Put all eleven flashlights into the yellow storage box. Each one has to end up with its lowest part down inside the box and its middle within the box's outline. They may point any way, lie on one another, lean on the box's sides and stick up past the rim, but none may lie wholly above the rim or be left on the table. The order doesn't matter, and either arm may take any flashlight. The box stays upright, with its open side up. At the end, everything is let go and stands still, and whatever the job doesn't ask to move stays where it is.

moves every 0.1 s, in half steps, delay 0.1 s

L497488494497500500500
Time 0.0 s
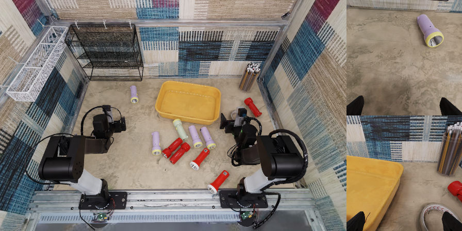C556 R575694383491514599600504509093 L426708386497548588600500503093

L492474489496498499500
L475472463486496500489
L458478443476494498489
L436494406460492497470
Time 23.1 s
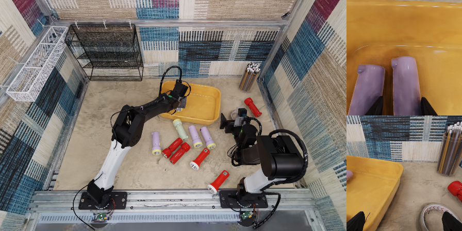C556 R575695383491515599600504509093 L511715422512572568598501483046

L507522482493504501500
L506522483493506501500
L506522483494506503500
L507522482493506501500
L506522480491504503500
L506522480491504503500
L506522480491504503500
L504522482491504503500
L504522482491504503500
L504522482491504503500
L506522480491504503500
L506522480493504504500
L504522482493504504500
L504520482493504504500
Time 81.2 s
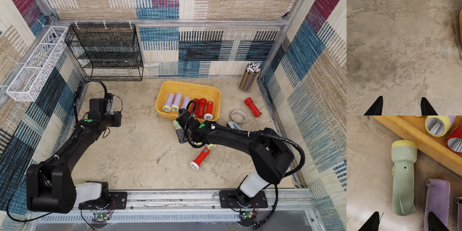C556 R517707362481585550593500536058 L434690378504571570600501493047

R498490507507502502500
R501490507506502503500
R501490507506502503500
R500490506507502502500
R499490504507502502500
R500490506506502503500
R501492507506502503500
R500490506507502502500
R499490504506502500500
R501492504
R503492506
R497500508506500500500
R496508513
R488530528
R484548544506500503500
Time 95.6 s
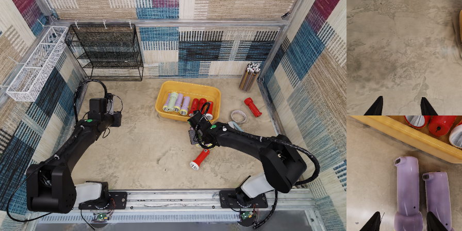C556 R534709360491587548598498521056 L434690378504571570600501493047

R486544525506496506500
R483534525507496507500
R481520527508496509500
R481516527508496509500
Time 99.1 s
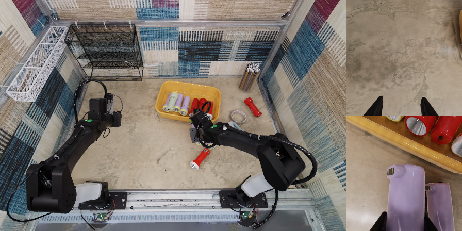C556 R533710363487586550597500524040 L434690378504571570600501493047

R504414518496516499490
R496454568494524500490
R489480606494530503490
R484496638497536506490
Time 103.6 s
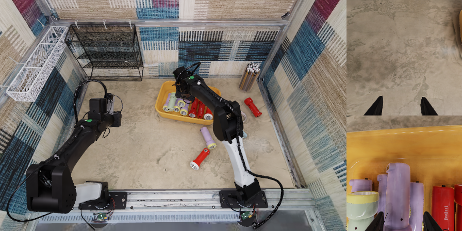C556 R520701418502587549597510479047 L434690378504571570600501493047

R552364388506474500505
R548400389506472500505
R542436392504470499507
R537450400506470500500
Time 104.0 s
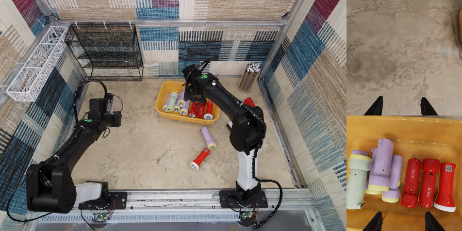C556 R528687402500588547599507487051 L434690378504571570600501493047

R534448406510470502505
R531442408513470504500
R529442407514468506500
R529446407513468504500
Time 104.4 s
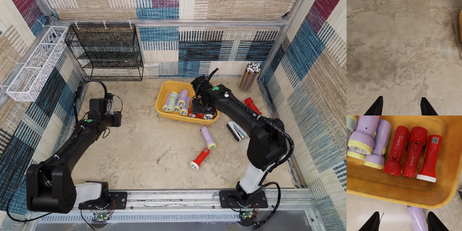C556 R538687381499591542600501500057 L434690378504571570600501493047

R528468408510468504500
R528490411510470504500
R526528421508470503500
R519550434508470503500
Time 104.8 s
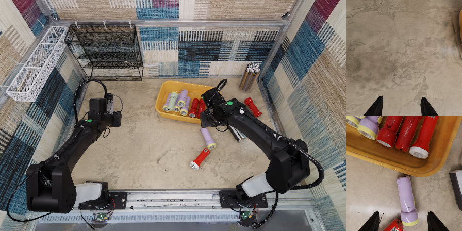C556 R546689364496591541599499512057 L434690378504571570600501493047

R505558468511476506500
R493556496514480509500
R481532521518486513500
R477510534520490514500
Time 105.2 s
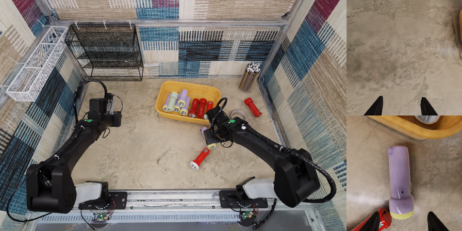C556 R551703354496593536598496521057 L434690378504571570600501493047

R474486536520492514500
R477476531518494513500
R480472522514494511500
R484474518513494510500
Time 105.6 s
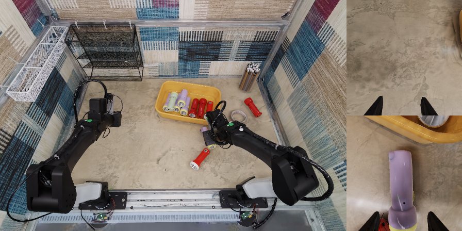C556 R550708356493592539597497523057 L434690378504571570600501493047

R486474514511496509500
R487476513508496509500
R487474513508496509500
R486474511508496509500
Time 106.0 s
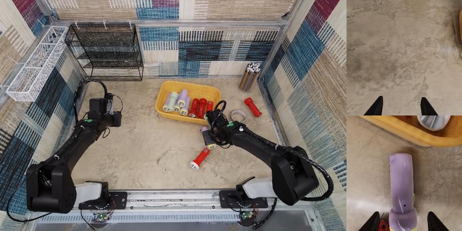C556 R550708357493591541597497524058 L434690378504571570600501493047

R486474511508496509500
R487474513508496509500
R486474511508496509500
R487474510508496509500
R486474511508496509500
R486474511508496509500
R486474511508496509500
R487488515508494509500
R487502518508492509500
R488530522507492507500
R487554527506494506500
R484550527508494506500
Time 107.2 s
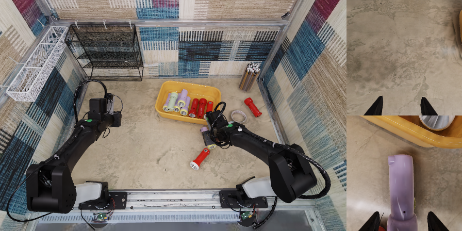C556 R550713358492591540597498525058 L434690378504571570600501493047

R481534532511494509500
R480512537515496510500
R481504535515496510500
R484496527511496509500
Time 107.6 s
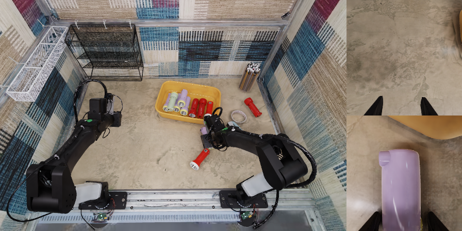C556 R549722359491591540597498526058 L434690378504571570600501493047

R490496515508496506500
R493496507504496504500
R494496503
R496496501
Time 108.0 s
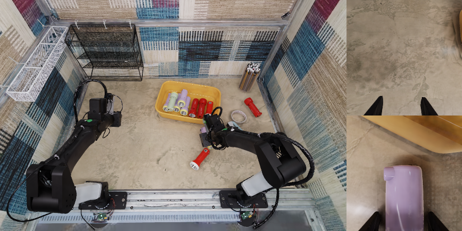C556 R548722362489590543597499526058 L434690378504571570600501493047

R496496501
R496496501
R496496501
R497496500
R499496501
R499496501
R499496501
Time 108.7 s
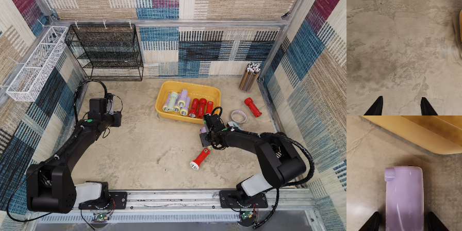C556 R548722362489589543596499527058 L434690378504571570600501493047

R499496501
R499496501
R499496501501500501460
R499496501500500500460
R499496501500500500461
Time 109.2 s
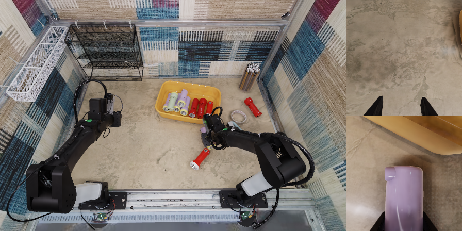C556 R547722362488589543596500527039 L434690378504571570600501493047

R500496500500500500463
R499496501500500500463
R500496500500500500463
hold
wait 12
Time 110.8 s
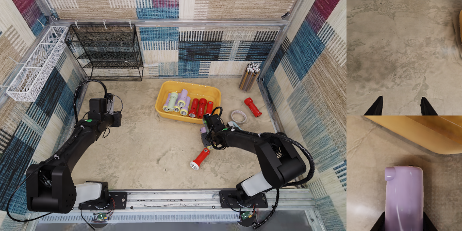C556 R547722362488590543596500528039 L434690378504571570600501493047

R499496501
R497498503
R499498504
R499482501
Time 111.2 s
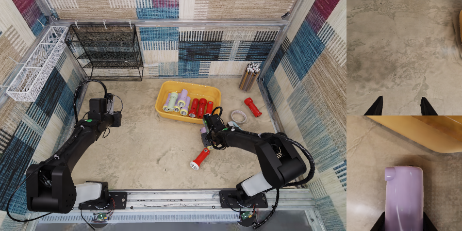C556 R548722362488590542596500528039 L434690378504571570600501493047

R500468497
R503430489
R500394489506500503490
R500372486506502503490
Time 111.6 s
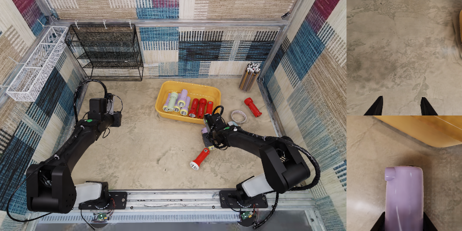C556 R549716360489590541596500528039 L434690378504571570600501493047

R503372480
R499410496497506497490
R493442515494512497490
R481478563493520496490
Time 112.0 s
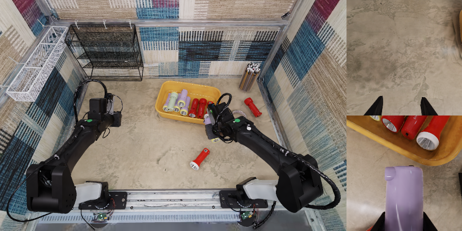C556 R548696360487588545596501526039 L434690378504571570600501493047

R469496600496528496490
R459504638500534497490
R456500658506540500490
R453494669507544502490
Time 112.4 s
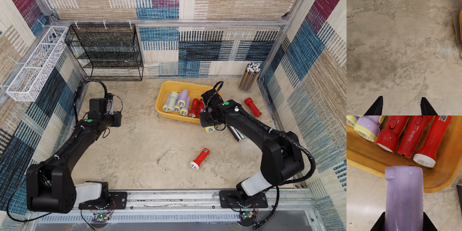C556 R543695375494591541599499515039 L434690378504571570600501493047

R454492671507546502490
R460498662506546500490
R468506648504544499490
R483532617501540496490
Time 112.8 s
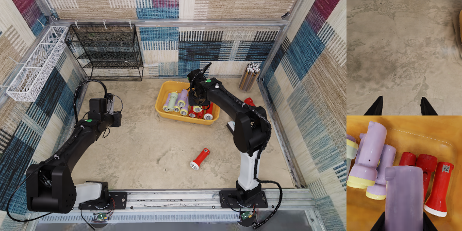C556 R532693403500590544600501497039 L434690378504571570600501493047

R490556590499534496490
R502580551496526493490
R505590531497518494490
R507578516500512494490
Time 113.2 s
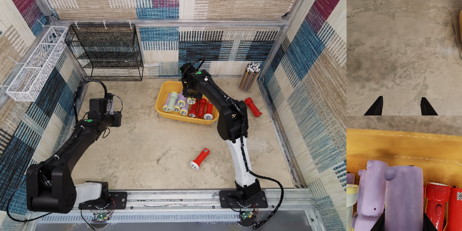C556 R529701417507590543599500483039 L434690378504571570600501493047

R504562516504510499490
R501550521507508499490
R501546524510506499490
R501536524510506499514
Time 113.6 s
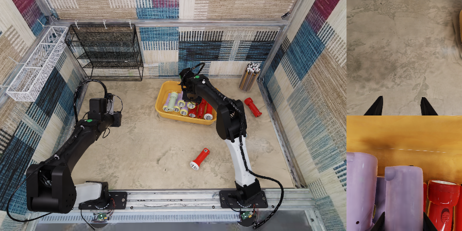C556 R530708416509591540598499481039 L434690378504571570600501493047

R501530521507506499508
R501518521508506500507
R501518518507506499500
R503520517506506497500
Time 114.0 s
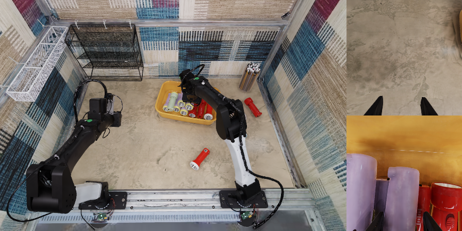C556 R529710417509591541598499481047 L434690378504571570600501493047

R504520516506504497500
R503520514506504497500
R503520514506504497500
R503520514504504499500
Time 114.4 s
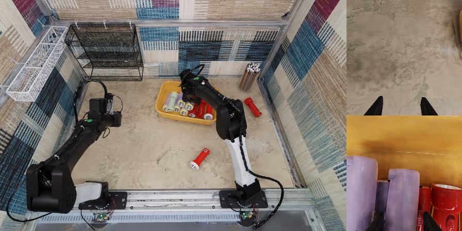C556 R529710417508590542598500481047 L434690378504571570600501493047

R504522513503504497500
R504522513503504497500
R503522511503504497500
R503522511503504497500
R503522511503504497500
R503522511503504497500
R503522511503504497500
R501520510
R501516507
